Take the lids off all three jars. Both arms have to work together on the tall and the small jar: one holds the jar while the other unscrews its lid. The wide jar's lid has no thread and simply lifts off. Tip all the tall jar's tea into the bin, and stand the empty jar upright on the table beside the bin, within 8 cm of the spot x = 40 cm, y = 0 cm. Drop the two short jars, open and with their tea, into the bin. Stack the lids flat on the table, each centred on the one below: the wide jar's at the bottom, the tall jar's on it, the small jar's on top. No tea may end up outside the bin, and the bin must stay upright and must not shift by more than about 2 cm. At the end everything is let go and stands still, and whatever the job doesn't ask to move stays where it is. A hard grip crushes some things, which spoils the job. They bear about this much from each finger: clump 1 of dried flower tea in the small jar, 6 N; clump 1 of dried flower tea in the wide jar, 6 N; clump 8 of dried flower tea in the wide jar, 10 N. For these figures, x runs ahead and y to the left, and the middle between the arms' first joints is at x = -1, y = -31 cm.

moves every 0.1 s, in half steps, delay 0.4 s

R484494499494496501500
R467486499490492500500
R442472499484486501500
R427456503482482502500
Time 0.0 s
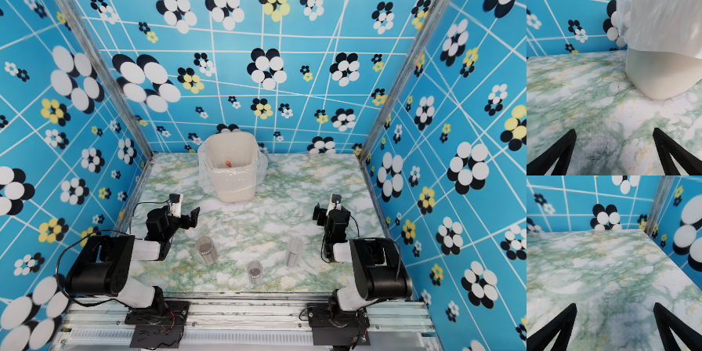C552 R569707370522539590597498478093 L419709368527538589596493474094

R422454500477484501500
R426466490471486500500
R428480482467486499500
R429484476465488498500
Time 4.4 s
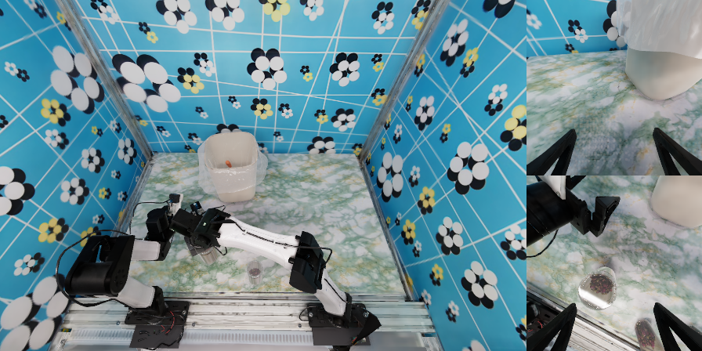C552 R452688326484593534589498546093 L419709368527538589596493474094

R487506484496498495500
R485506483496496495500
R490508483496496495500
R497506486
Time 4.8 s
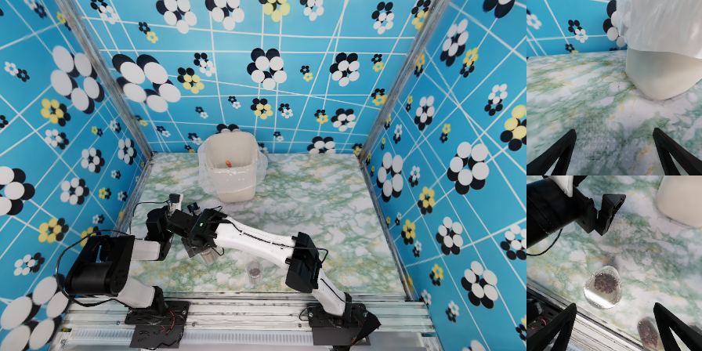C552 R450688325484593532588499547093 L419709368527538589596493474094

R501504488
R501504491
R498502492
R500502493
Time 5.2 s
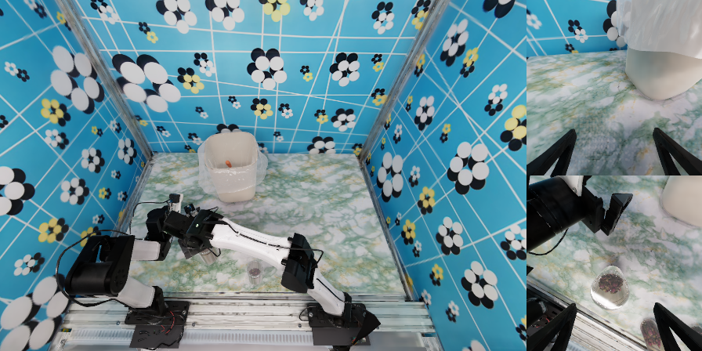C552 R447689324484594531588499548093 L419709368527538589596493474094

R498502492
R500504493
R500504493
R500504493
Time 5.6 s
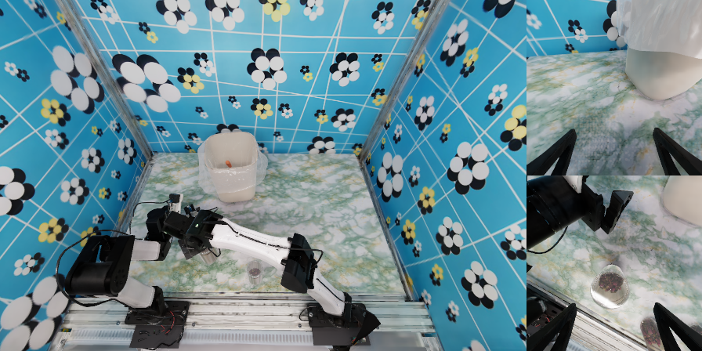C552 R447689324484594530588499548093 L419709368527538589596493474094

R500504493
R500504493
R500504493
R499502494
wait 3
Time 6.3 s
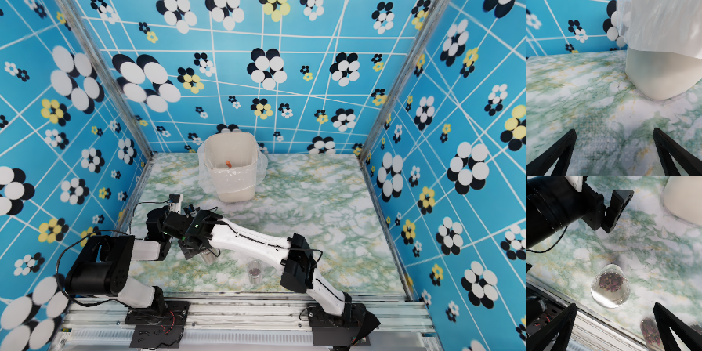C552 R447689323485594530587499549093 L419709368527538589596493474094

hold
R494522501
R489542505
R484556509
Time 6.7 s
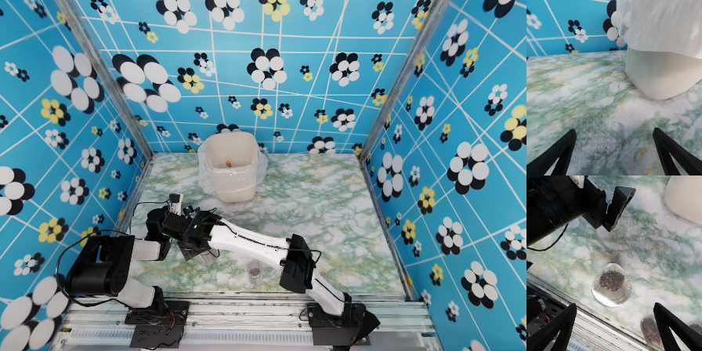C552 R447689323485594530587498549093 L419709368527538589596493474094

R483564510
R483556515
R484548516
R490532515502502504494
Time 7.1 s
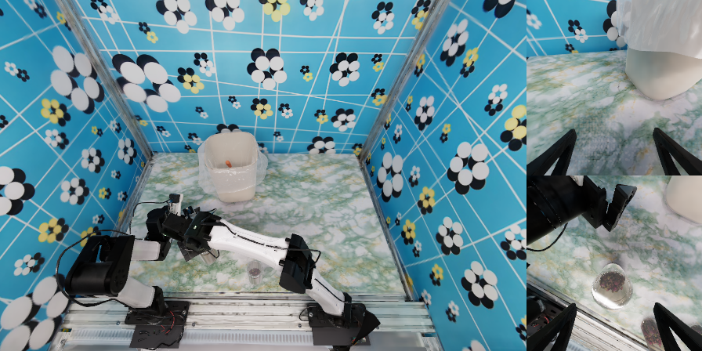C552 R447691323486594530587498549093 L419709368527538589596493474094

R494522513502502504494
R498514513502502501488
R499510512502502501488
R502508511502502501488
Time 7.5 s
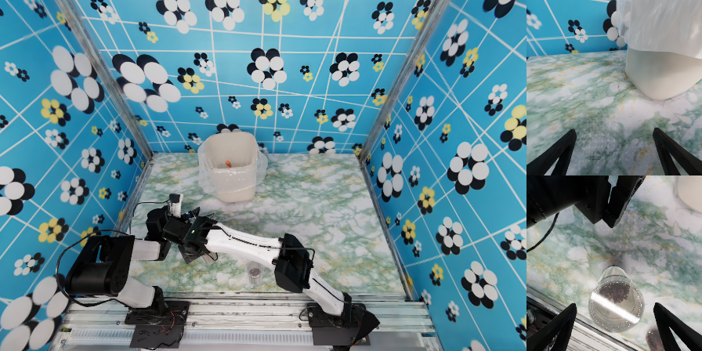C552 R445699323486595529587497549092 L419709368527538589596493474094

R502508511502502501488
R502508511500502500488
R505508511500502500488
R505508511500502500488
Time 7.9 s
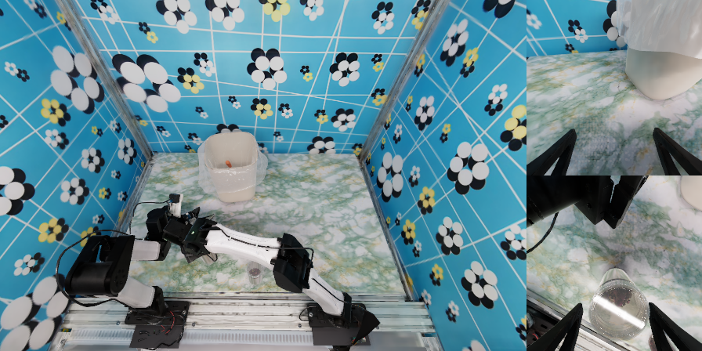C552 R444700324485594530587498549075 L419709368527538589596493474094

R503508509500500500488
R502484511502500501494
R500460510502502501494
R501432513502502504494
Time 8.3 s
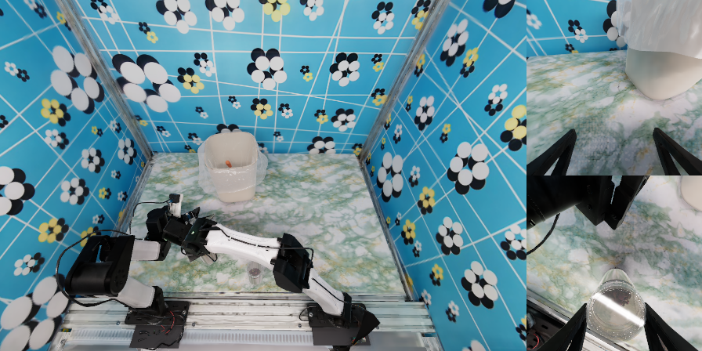C552 R444700324485594530587498549063 L419709368527538589596493474094

R505412513504502508504
R518410510504502505500
R522444508
R535452517502500501500
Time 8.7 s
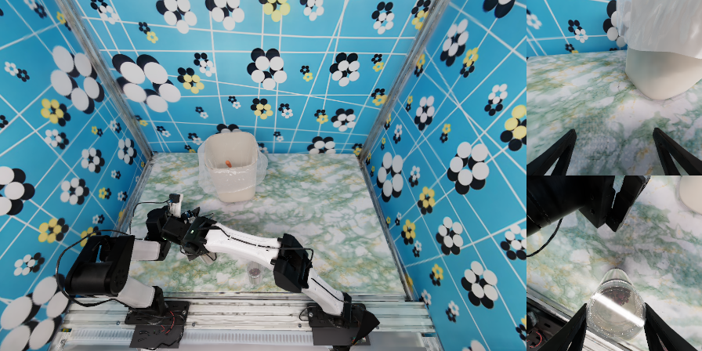C552 R443697324484594530587499549063 L419709368527538589596493474094

R548462526500500500500
R567480537499500497500
R579478545498500499500
R581486544499498502500
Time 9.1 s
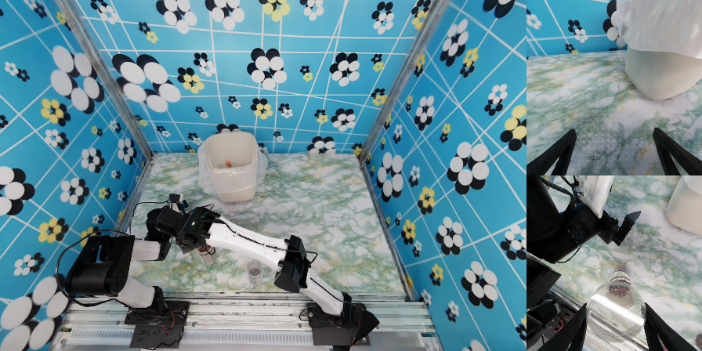C552 R442683324478592532587504549063 L419709368527538589596493474094

R570494543499496504500
R566502541501494506500
R562502540504492508500
R565502540505492511500 L497498486498506503500
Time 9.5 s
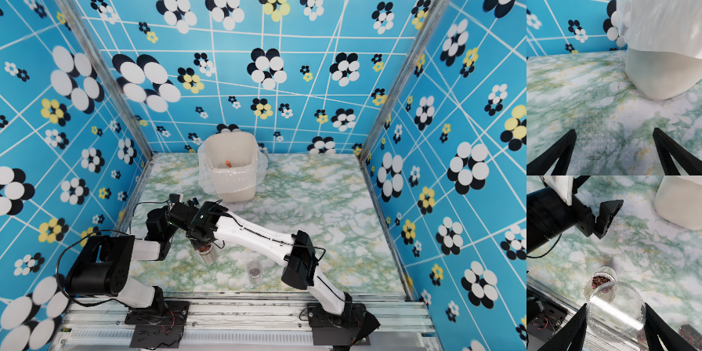C552 R452686329485594529588499548063 L419709368527538589596493474094

R564496542506492512500 L496494471493512507500
R561498542508494513500 L497490444488526511500
R561502542506494512500 L495492423484536516500
R562508540506492512500 L500506405477542518500
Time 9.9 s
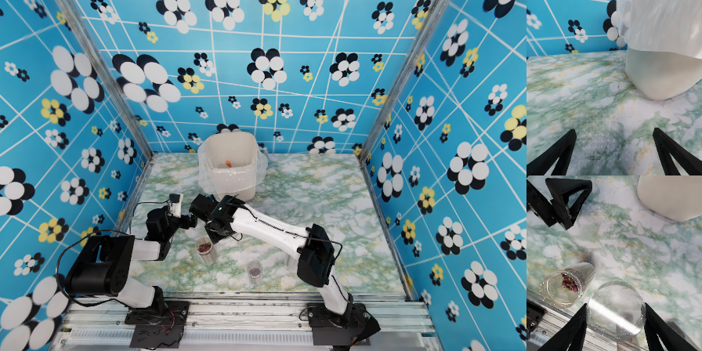C552 R466692335489596526587497549063 L419709368527538588596493474094

R562508540505492511500 L510522395469548520500
R563508539508492510500 L516530389466550518500
R561508538508492510500 L516524389467552516500
R563510536508490510500 L517512390470552516500
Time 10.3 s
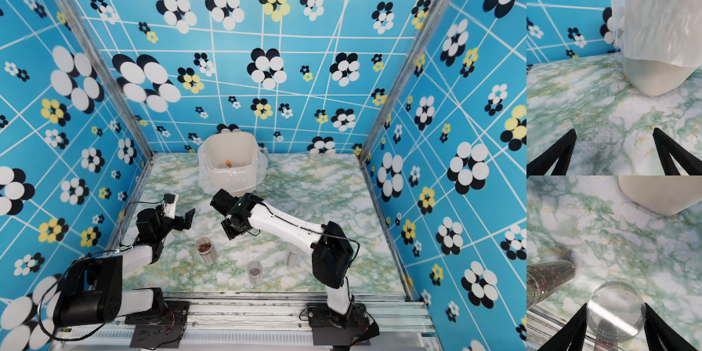C552 R478696340488596525587498549063 L415702361532540586594499466094

R563510536509490511500 L520504390474550513500
R564512537510492510500 L527502387475550512500
R564512534510492510500 L531500385474548509500
R563512536510490510500 L538498392477546506500
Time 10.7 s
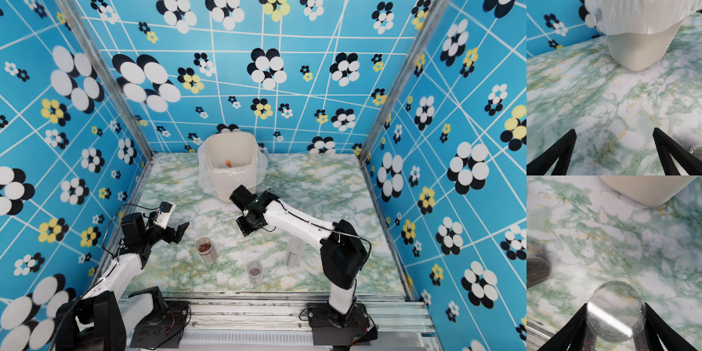C552 R488701344488596524587498550063 L413703350540553575587504451094

R563512536510490510500 L544494401482542502500
R561512535510490510500 L546492420485534497500
R558508533510490510500 L544488436489528495500
R556510531512490508500 L553482442489528495500
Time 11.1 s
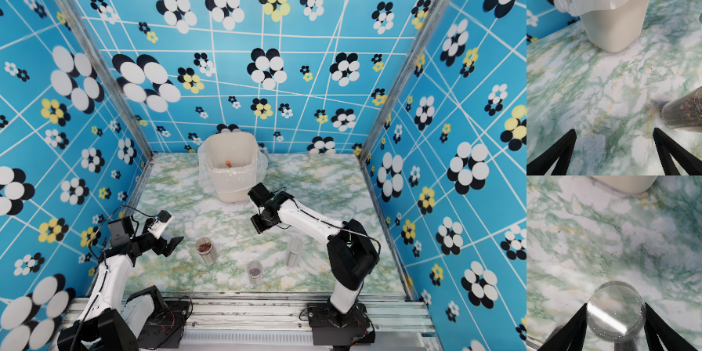C552 R502707350488596524586498550063 L413701335547566559575506434094

R551510528512490508500 L560478444490528493500
R545508524512490508500 L562476446490528493500
R529500518512492508500 L545482456492520494500
R515502513512492508500 L534486465492514494500
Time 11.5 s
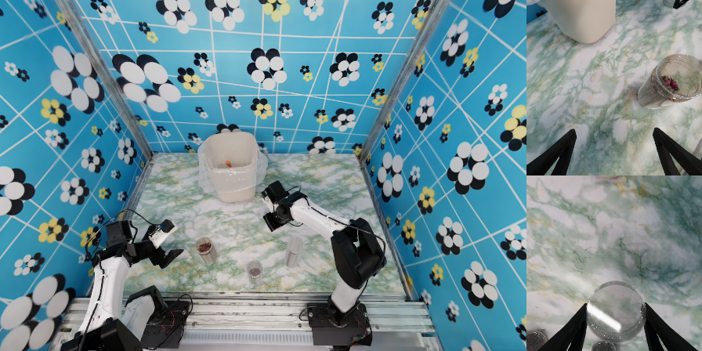C552 R513712354487596524586499551063 L417701326552570548566503425094

R508506510510494507500 L527488472492510494500
R507510507509494508500 L524488475491510496500
R509510508507496507500 L522488479492508497500
R510512507505498506500 L518488481493506495500
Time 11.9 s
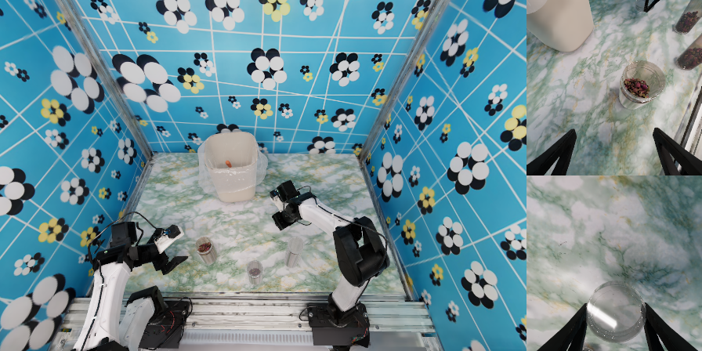C552 R519716357486596524585499552063 L424698321557571542557502418094

R508512506505498506500 L517490483493504495500
R509516504504498505500 L516490484493504495500
R511520502 L517490483493504495500
R509518501 L513490485495502497500
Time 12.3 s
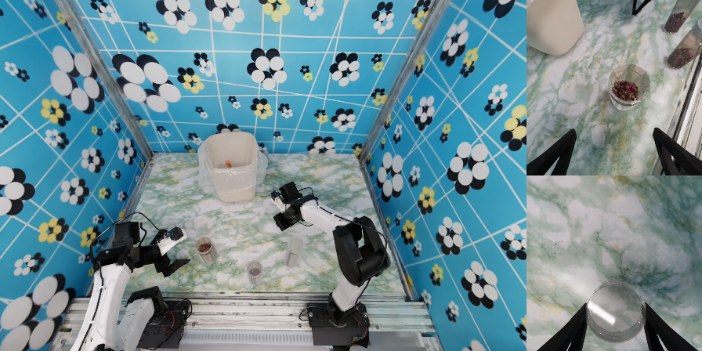C552 R520718358484595526584499554063 L427697319560571537552501415094

R506514499 L508490488
R506508499 L507492490
R504506501 L506492492494500498500
R504506498 L506492492
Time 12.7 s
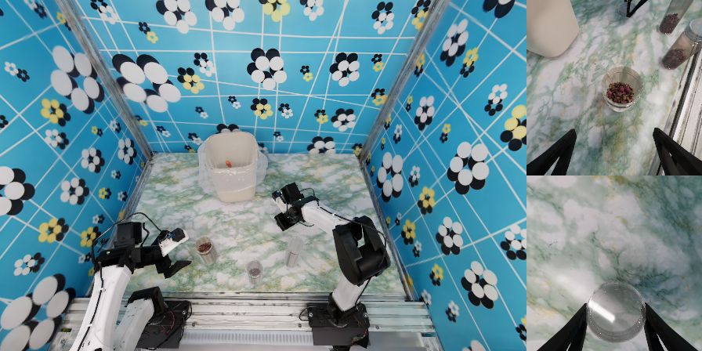C552 R521720359484595527584499554063 L429697318561571536551500414094

R504506498 L506492492
R504506498 L506492492
R504506498 L506494492
R504506498 L506492492
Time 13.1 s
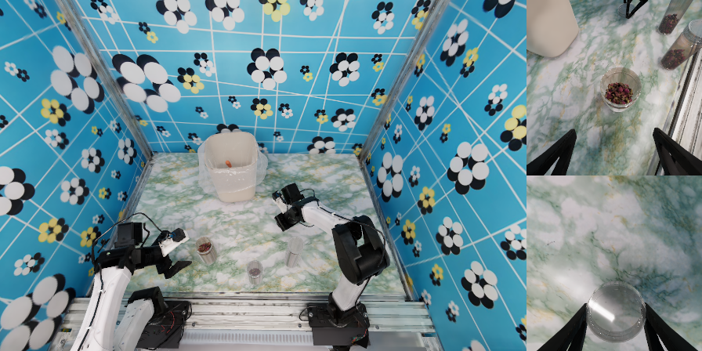C552 R521720359484595527584499554063 L429697318560571536551500414094

R504504498 L506492492
L506492492
L506492492
L506492492
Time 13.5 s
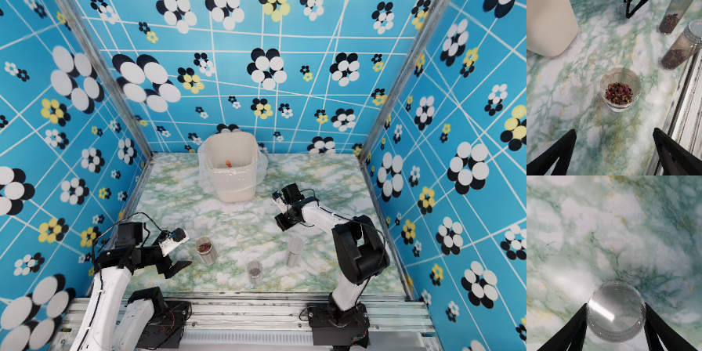C552 R521720359483595527584499554063 L429697318560572535551499414094

L506492492
L505494493
L505496493
L503498495
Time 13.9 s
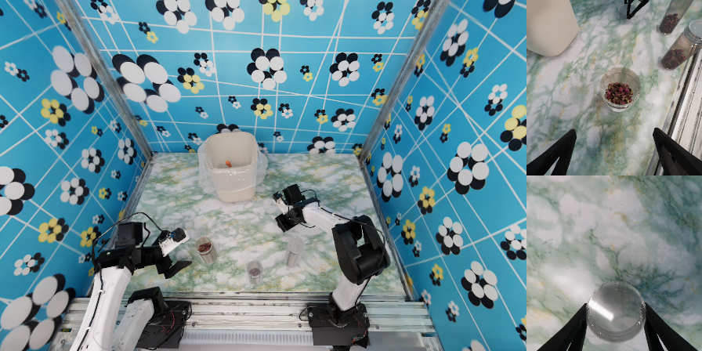C552 R521721358482595527584500555063 L429697317560572535551499414094

L502498497
hold
hold
hold
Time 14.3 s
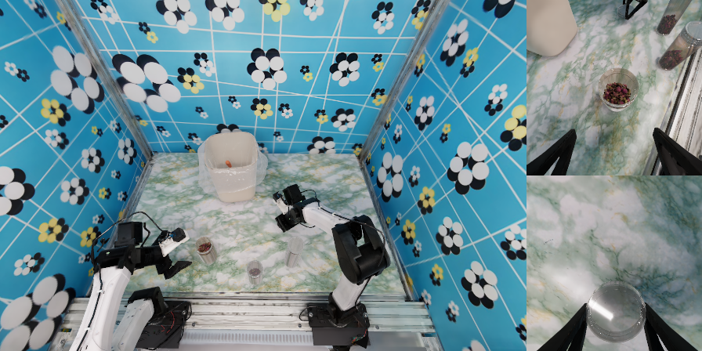C552 R521721358482595527584500555063 L429696317560572534551498414094

hold
hold
hold
hold
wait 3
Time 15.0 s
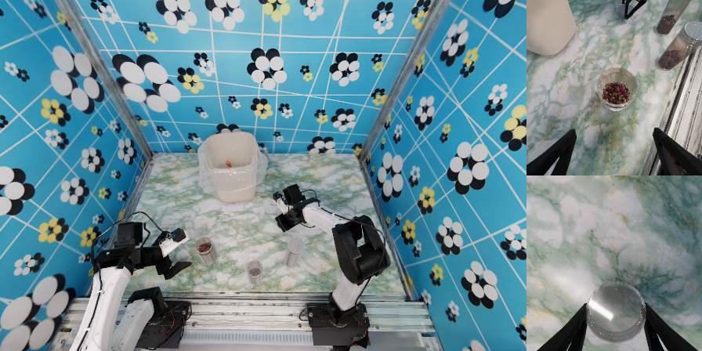C552 R521721358482594527584500555063 L429696316560572534551497414094

R501512498 L513508506
R501522498 L525518513
R500532500 L538532522
R499534504 L540548530
R497528508 L536554539501488503500
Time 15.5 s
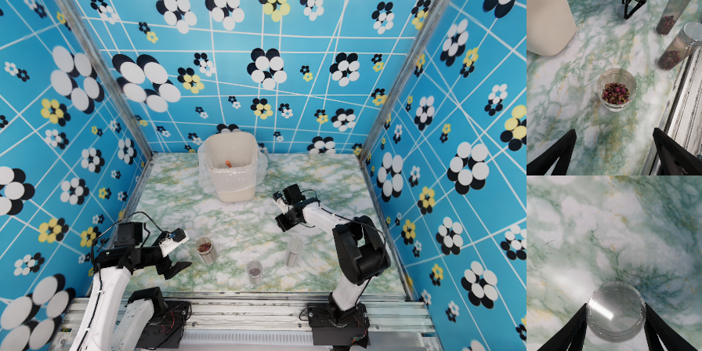C552 R521721358482594528584500555063 L430696317561572534551497414094

R498524506 L534552550502484504500
R499522504 L531546553504484505500
R499520502 L528542554505482503500
R500518500497500498531 L514528546508482503494
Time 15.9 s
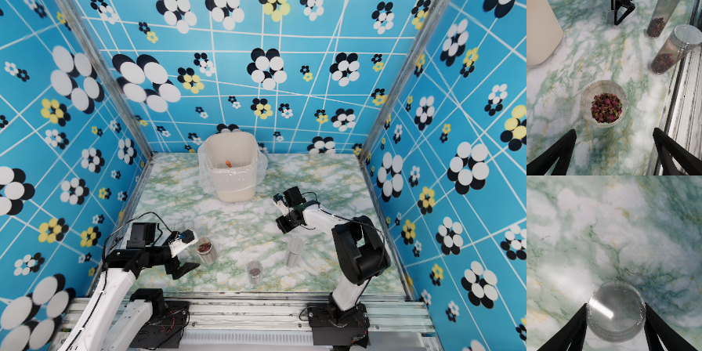C552 R521723358482594528584500554063 L438701317565571528544495410094

R500518500497500498531 L501518537509484504494
R500518500497500498519 L495508528509486504488
R500518500 L494508520508490503488
R500492500 L493510514505492503488
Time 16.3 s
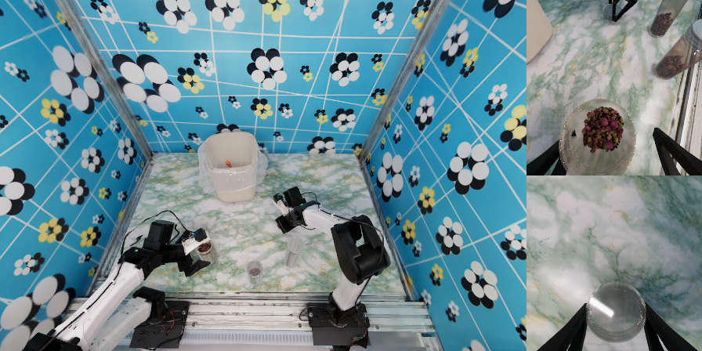C552 R521723358481594529584500554068 L444707321564572527545493411093

R499468502 L490512510504492505488
R499438494494504498500 L492514509502492504488
R497410493496508499500 L490514508502492504488
R499392487496512499500 L490514508502492504488
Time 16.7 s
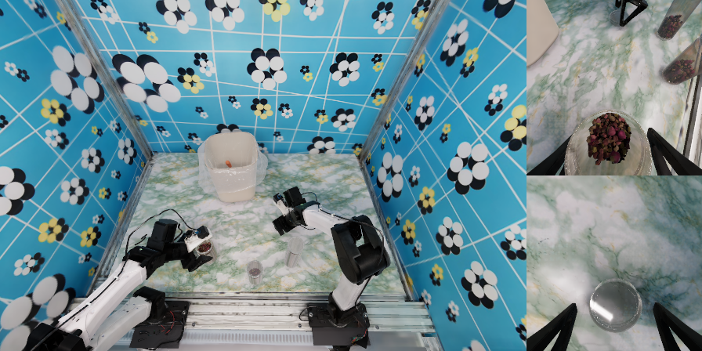C552 R521723358481594529584500554092 L445707323564571530548494412077

R503422485496512499500 L491514506502494504488
R506438463488520496500 L491514506502494504494
R508446442479528495500 L491514506502494504494
R505448443481530496500 L492514504502494504494
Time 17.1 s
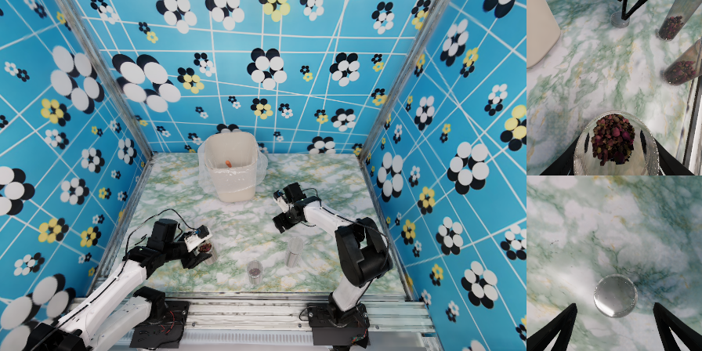C552 R521716358482594528585501553092 L445707324564571531548495412063

R506422439484536499500 L493490507502494504504
R512412426482542497500 L493466507502494504500
R518406415481546496500 L497424522503490502500
R521408410481546496500 L502386540509486501500
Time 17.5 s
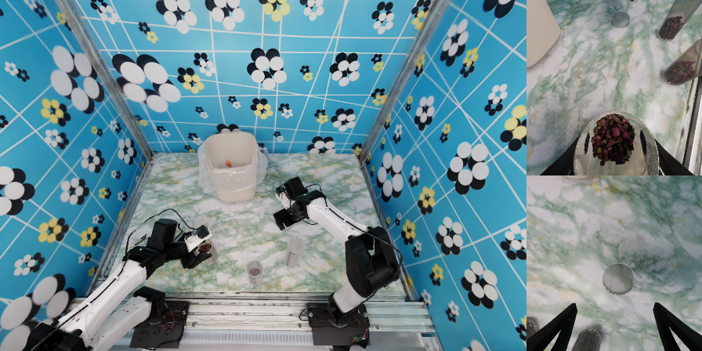C552 R522705353484596524590504544092 L445707324564571531548495412062

R524428417479542495500 L505388549507484500500
R524444427480538494500 L506410548504482501500
R523452435483534493500 L504436544499480502500
R519466452487524494500 L499462533499482502500
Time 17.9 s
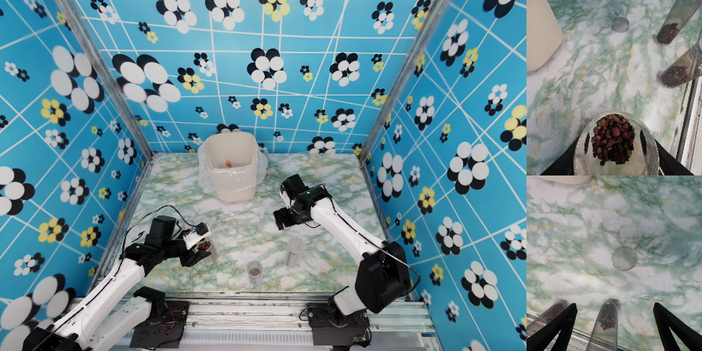C552 R522691343487597520596507526092 L446697326564570533549496413062

R516466460492520494500 L500456539502482501500
R514466466493516495500 L503442546506480499500
R511464466495516497500 L509426557508480498500
R508468474498512496500 L506442548508482498500
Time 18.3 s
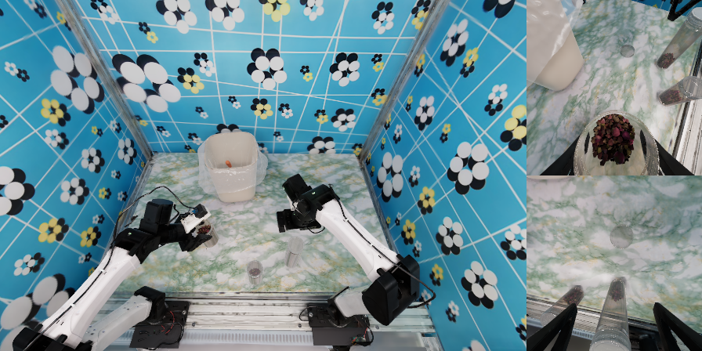C552 R524685335490598514599508512092 L448684332564568537553497415062

R507472476498512496500 L506444548508480498500
R506474477498510496500 L506442548507478497500
R508474478498510496500 L509426557509478497500
R507476483499508497500 L505438549509480497500
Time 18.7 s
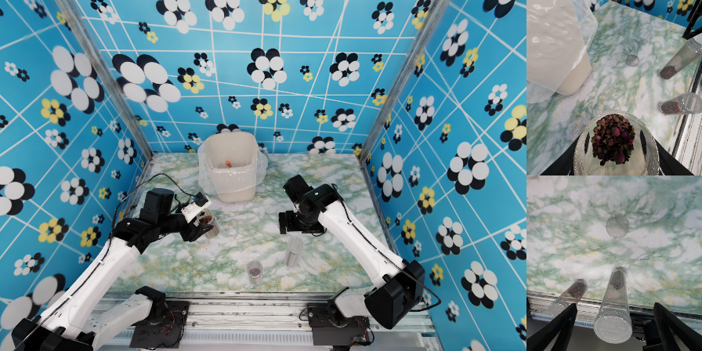C552 R526682331492599511600508503092 L450675337563566541557497418062

R505476482499508497500 L503438548509480497500
R505476479499508497500 L505438549508478498500
R504476476499508497500 L509424557509478497500
R505478482501508498500 L506438548509480497500
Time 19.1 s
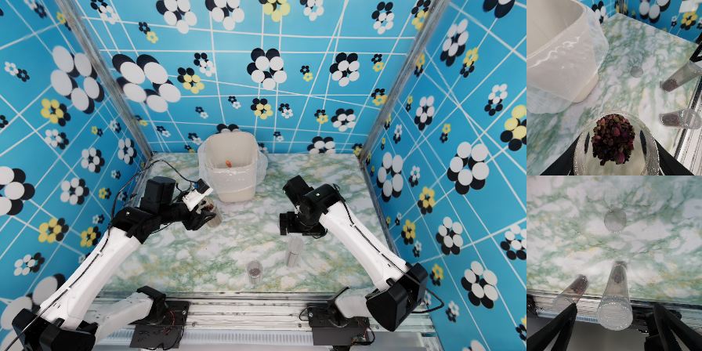C552 R526680328492599509600508499092 L452665343562564546561497421062

R504478481501508498500 L504442551509478497500
R503478478499510497500 L504442554508478498500
R500478476499510497500 L509432565508476498500
R499478473498512499500 L509426572509476497500
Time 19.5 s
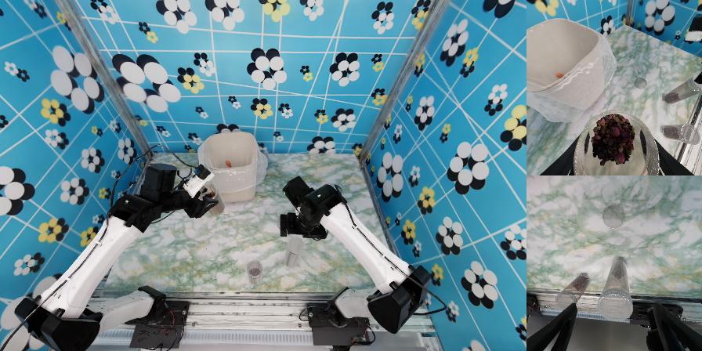C552 R526678325493599508600508495092 L455654349560561551566498425062

R499478470498512499500 L506430575509474497500
R500482476498512499500 L501452559508478498500
R503484482499508497500 L500460563508478498500
R504486491499506497500 L501462569507478497500
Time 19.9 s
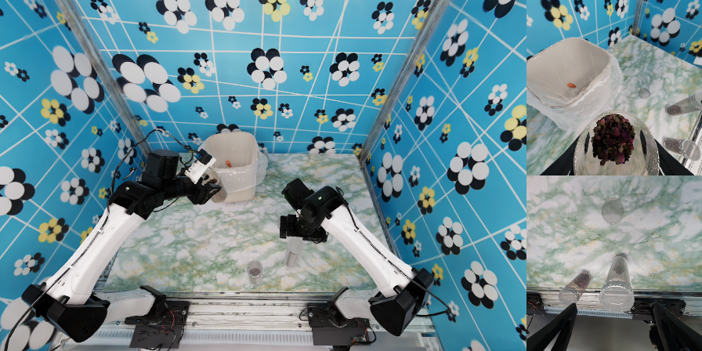C552 R526677322493599507599508491092 L458644357558559556571498429062

R505486493 L506456587509476497500
R503486495 L507458595512476496500
R502488497 L503472597511474498500
R502488497 L502478599511474498500
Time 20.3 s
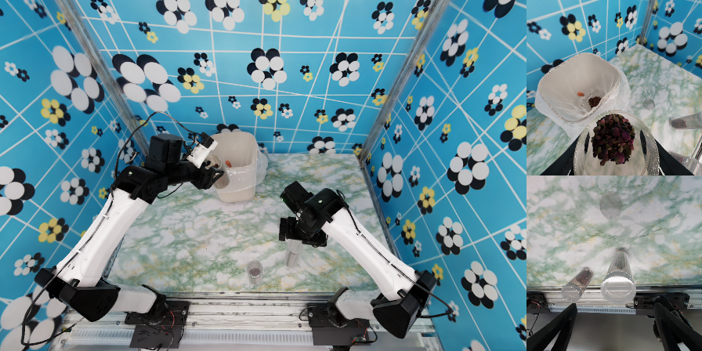C552 R525676319493600506599508487092 L459638364555557560575498433062

R502488497 L503494602509474497500
R502488497 L503506602508472498500
R502488497 L503512597508474498500
R504490498 L504518595508474498500
